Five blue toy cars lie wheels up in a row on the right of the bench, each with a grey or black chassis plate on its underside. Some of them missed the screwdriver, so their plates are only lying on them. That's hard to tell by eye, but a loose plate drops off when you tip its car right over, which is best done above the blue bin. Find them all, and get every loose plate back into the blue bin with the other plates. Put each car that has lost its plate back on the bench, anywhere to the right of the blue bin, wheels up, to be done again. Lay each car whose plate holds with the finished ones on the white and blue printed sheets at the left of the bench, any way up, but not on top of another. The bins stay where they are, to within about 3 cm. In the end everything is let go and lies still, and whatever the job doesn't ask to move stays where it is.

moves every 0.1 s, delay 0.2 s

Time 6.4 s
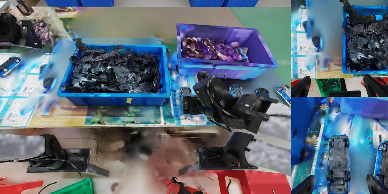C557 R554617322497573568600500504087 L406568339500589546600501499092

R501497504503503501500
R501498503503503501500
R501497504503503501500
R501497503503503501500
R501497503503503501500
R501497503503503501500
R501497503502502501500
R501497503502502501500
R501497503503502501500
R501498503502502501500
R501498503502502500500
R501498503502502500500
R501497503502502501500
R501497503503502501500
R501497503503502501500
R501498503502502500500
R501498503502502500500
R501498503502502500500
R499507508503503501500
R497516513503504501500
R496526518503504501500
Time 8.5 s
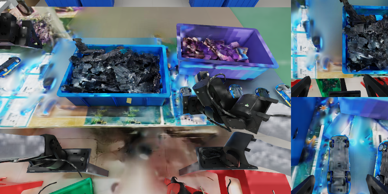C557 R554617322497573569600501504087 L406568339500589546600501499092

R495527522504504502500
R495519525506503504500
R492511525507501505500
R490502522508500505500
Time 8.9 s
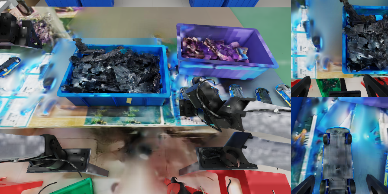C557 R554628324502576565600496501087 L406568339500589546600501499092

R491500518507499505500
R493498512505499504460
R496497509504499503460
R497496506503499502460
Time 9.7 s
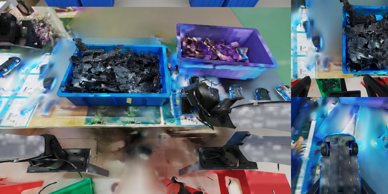C557 R552632330500573569600500500050 L406568339500589546600501499092

R499470504
R497451503
R495438503
R494437497
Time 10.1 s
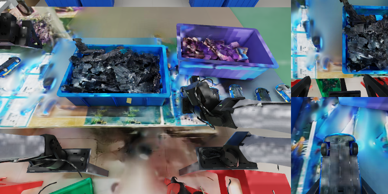C557 R552628330499572569600501500050 L406568339500589546600501499092

R495443490498501497490
R497455487496502495490
R500462488497503495490
R506477491498505496490
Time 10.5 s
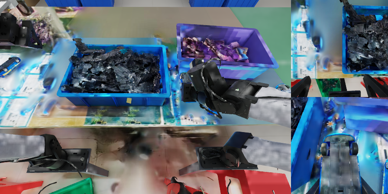C557 R547608331495570571600504503050 L406568339500589546600501499092

R509488494499505496490
R510495497499505497490
R508494499500504498490
R505492501502503499490
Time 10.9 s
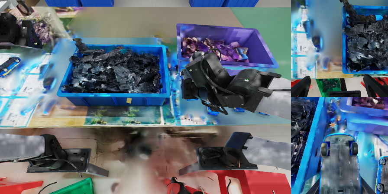C557 R546602329497572569600502503050 L406568339500589546600501499092

R504491502502503500490
R503490503503503500490
R503490503503503500490
R503490503503503500490
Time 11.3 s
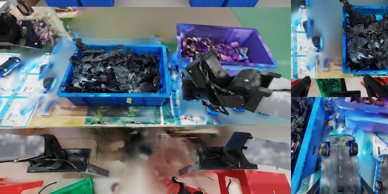C557 R547603328498573568600501502049 L406568339500589546600501499092

R503490503503503500490
R503490503503503500490
R502490502502503500490
R501492502
R501496501
hold
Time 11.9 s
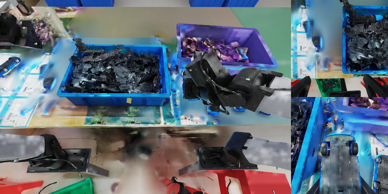C557 R547601329499572570600500500049 L406568339500589546600501499092

hold
hold
R492494504495501504490 L505502501503503499500
R483489508490503507490 L510504501505506498500
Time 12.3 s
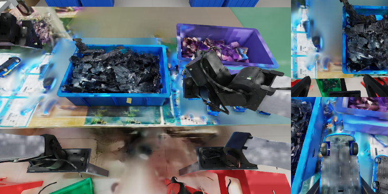C557 R547600329500572570600500500049 L406568339500589546600501499092

R471484513484503512490 L516504503509510497500
R467486513479504515490 L521497504514513497500
R466489510476504516490 L525493507518516496500
R465491506473504516490 L528493509519517496500
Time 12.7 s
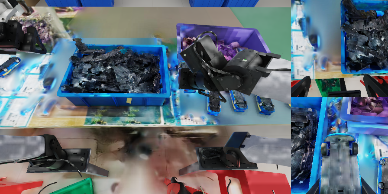C557 R541594334498576565600506496049 L408573338503589545600499496092

R465493502472503516490 L529494510520518495500
R466493500471503517490 L530495511520518495500
R468496496471503517490 L529493511520519495500
R469498494470503517490 L530491512521519495500
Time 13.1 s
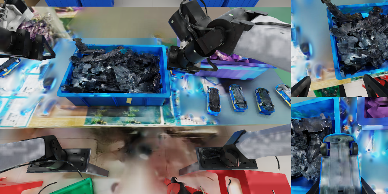C557 R530588341488586549597520488049 L415576339513583554598495482092

R470501491469503517490 L530490512521519495500
R470502489469504517490 L531491511521519495500
R470502488469504517490 L530490510522519495500
R469500487469504518490 L530489510522519494500
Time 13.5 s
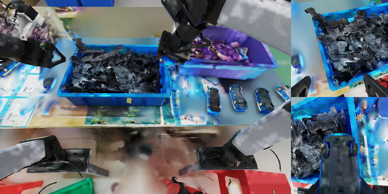C557 R521584345476592530592532477049 L423579341526575561594494468092

R469498488469503518490 L531488509522519494500
R469497489469504518490 L531487509522520495500
R469496489469504518490 L532487508523520495500
R469496488468504519490 L531486508523520495500
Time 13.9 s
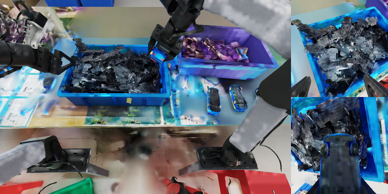C557 R513583347463592511585539464049 L430582342539565565588493453092

R471495488468504519490 L531486507523519494500
R472494489467504519490 L531485507523519494500
R473493489467504519490 L531485506523519494500
R474492489467504520490 L530484505524520494500
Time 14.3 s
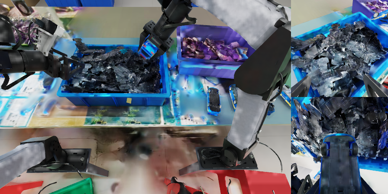C557 R504582349449586494576542451049 L438585344552554566580496440092

R476492489467504520490 L530484504524520494500
R477490490467504521490 L530484504524520495500
R477488492467504521490 L531484503523520495500
R476487494468504521490 L530486504523519494500
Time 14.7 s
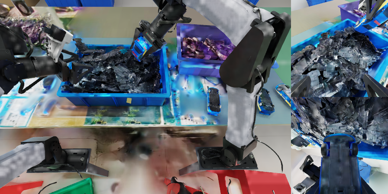C557 R497582349436573478567540437049 L446587346565542563570501428092

R476486497469504522490 L528489503521518494500
R477486499472504522490 L525489502520517495500
R481487500476503519490 L520485501518514496500
R484492501478502517490 L517484500516512496500
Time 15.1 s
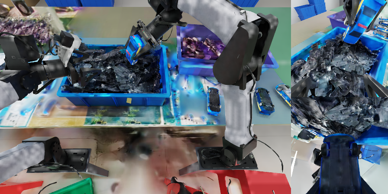C557 R491580348425557466557531424049 L454588347576531557558508419092

R486491501480502516490 L515485499514511496500
R488495501480501516490 L514489498512510497500
R489493500482501515490 L512491498510509497500
R490487500484500516490 L512492497510509497500
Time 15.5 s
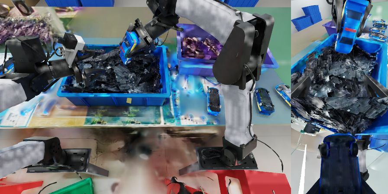C557 R487580349418543463550524417049 L459587348581523553551515415092

R491483499486500516490 L513492497510509497500
R493479497489499515490 L511493497509508497500
R497476494493498513490 L509491497507506498500
R500473492496497512490 L506491497506505498500
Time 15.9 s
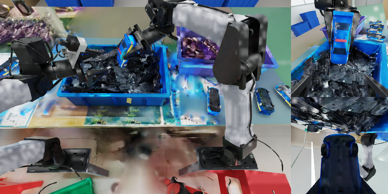C557 R484584351414533462545515412049 L462587349585518550547519414092

R502473490498496511490 L505491496504504498500
R503476489498495510490 L504493496503504498500
R503480489498495510490 L504494496502504499500
R503481489497495509490 L504495496502503499500
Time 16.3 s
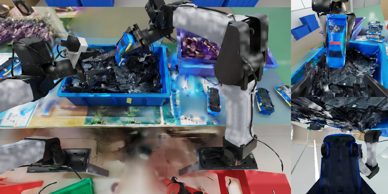C557 R482583352412530463543514411049 L462586349586516549545522414092

R503481489497495509490 L504495496502503499500
R504482489497495509490 L503495497502503499500
R504482490497496509490 L503495497502503499500
R504482490497496509490 L503495497502503499500
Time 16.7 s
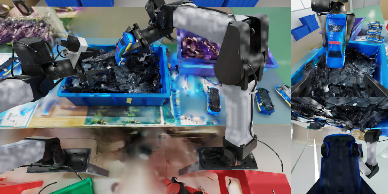C557 R482582352412529463543514411049 L463586349586516549545522413092

R504482489498495508490 L503495497502503499500
R504481489498495508490 L503495497502503499500
R504480488498495508490 L503495497502503499500
R504480489498495508490 L502496498
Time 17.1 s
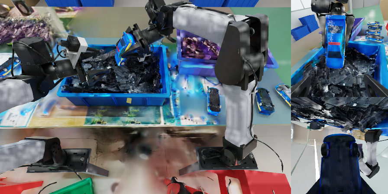C557 R482583352412529463542514410049 L463586348586516548544522413092

R504480489498495508490 L502497499
R504480489498495508490 L501497500
R504480489498495508490 L501498500
R504480489498495508490 L501498500
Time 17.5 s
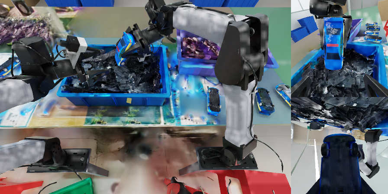C557 R482583352412529463542514410049 L463585348587515547543523413092

R503481489498495508490 L501498500
R503483491499496507490 L501498500
R503487493499497505490
R502492495499498504490
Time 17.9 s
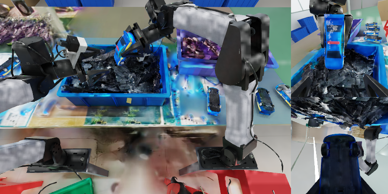C557 R482580351412525461544515411049 L463585348587515547543523413092

R502495496499498503490
R502495496499499503490
R502496496499499503490
R502496496498499502490
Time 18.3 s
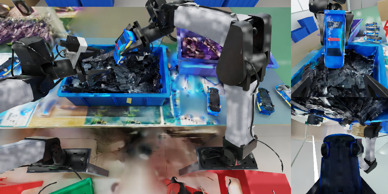C557 R483579350412524460544516412049 L463585348587515546543523413092

R501498497498499502490
R500501500499499501490 L512502508
R499503501499500500490 L522504515501500499500
R499503502 L520503517
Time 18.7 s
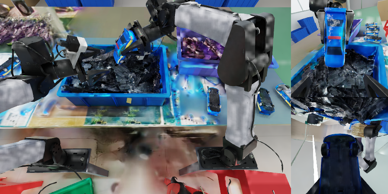C557 R483578350411524460544516412049 L464585348588514546542523412092

R499503502 L516498521503496499500
R499503501 L513491523505495499500
R499503501 L513491524505495499500
R499503502 L511493521505495499500
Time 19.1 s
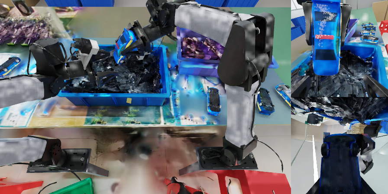C557 R483578350411524460544516412049 L472589350590515541538520410092

R499503502 L508493519504494499500
R499503501 L505493517504494499500
R499503501 L504492516504495499500
R499503501 L503493516504495499500
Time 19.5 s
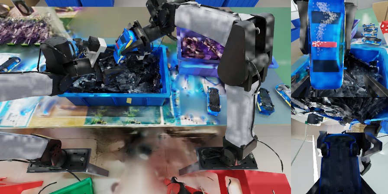C557 R483578350411524460544516412049 L477590353590514541538521410092

R499503501 L504493515503495500500
R499503502 L505494515503496500500
R499503501 L504493514503496500500
R499503501 L501495513503495500500
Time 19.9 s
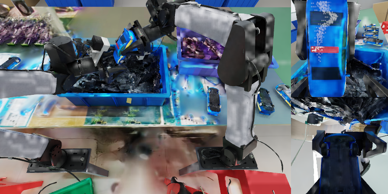C557 R483578350411524460544516412049 L479590354590513541538521410092

R499503501 L499495511503495500500
R499503502 L498494510503495500500
R499503501 L498495509502496500500
R499503501 L498496509502496500500
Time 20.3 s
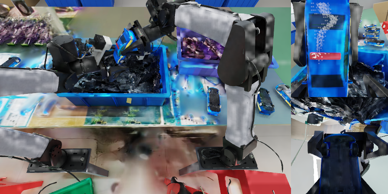C557 R483578350411524460544516412049 L480590356590513542538522410092

R499503501 L498496509502496500500
R499503501 L498496509502496500500
R499503501 L498496509502496500500
R499503501 L498496509501496500500
R499502501 L498496509501496500500
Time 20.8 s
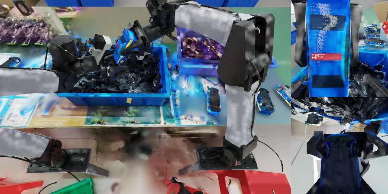C557 R483578350411524460544516412049 L480589356590513542539523411092

R499502501 L498496509501496500500
R499503502 L498496509502496500500
R499502502 L498496509502496500500
R499503501 L498496509502496500500
R499503501 L498496508502496500500
R499502501 L498496508501496500500
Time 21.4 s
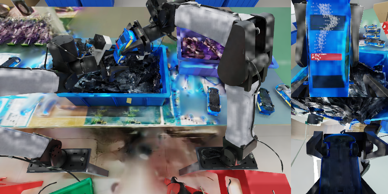C557 R483578350411524460544516412049 L480589356590512542539522411092

R499502501 L498496507501497500500
R499502501 L498496507501497500500
R499502501 L499497506
R499503502 L498497506
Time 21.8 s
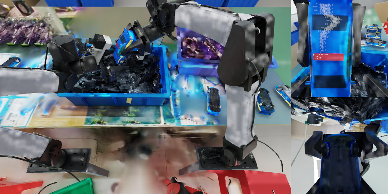C557 R483578350411524460544516412049 L480589356589512543540523411092

R499503501 L498497506
R500502502 L499497506
R499503501 L498497506
R499503501 L498497506
R499503501 L499497506
R499502501 L498497506501498500460
R500503501 L498497506501498500460
R499503501 L499497506501498500460
R499503502 L500498503501499500460
R499503502 L500498501501500500460
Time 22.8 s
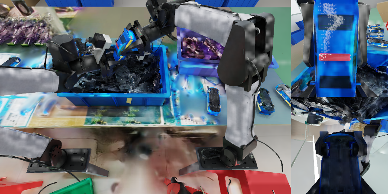C557 R483578349412523460544515411049 L479589358588512545542523412052

R499503502 L500498501500500500460
R499503502 L500498501501500500460
R499503502502500501522 L501498501
R499503502502500501522 L501498501
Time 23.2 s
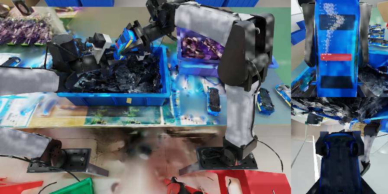C557 R483578349411523460544514411049 L479589358588512546542523412050

R499503502502500501519 L500498501
R500504501 L500498502
R500504501 L500498502
R501504500 L500498502
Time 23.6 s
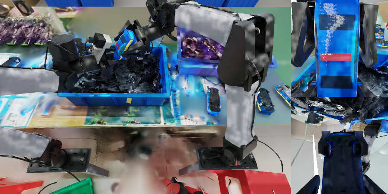C557 R483578350411523460544516412070 L479589358588512545542523412050

R511503502501499498516 L486496495
R521502504502499497516 L473494489500499500490
R522503504501499496508 L473495486
R527513500503499492500 L466497485497498502490
